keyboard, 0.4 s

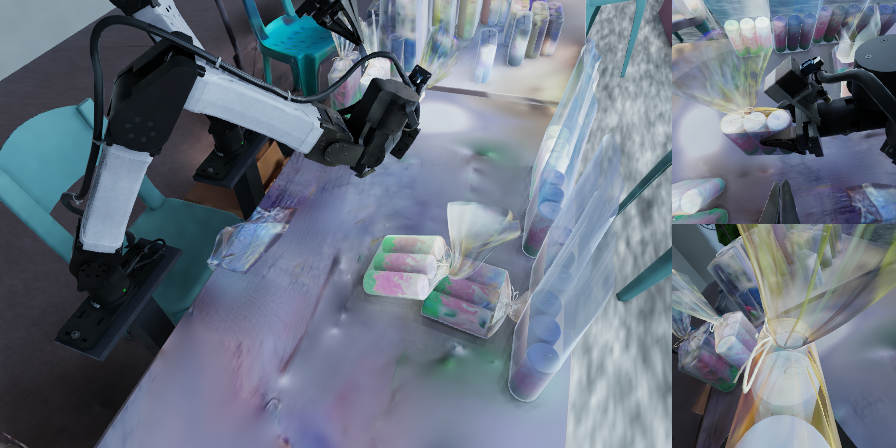R 79 475 680, 34 31 89, 80 41 -44, 40. L 9 325 688, 57 75 -34, -49 -2 -87, 0. Camera 606, -6 75 66, 100 8 0

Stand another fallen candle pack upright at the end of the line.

R> d9 f1 w46 k1 q2 l7 x40 L> a14 r27 w7 k1 l4
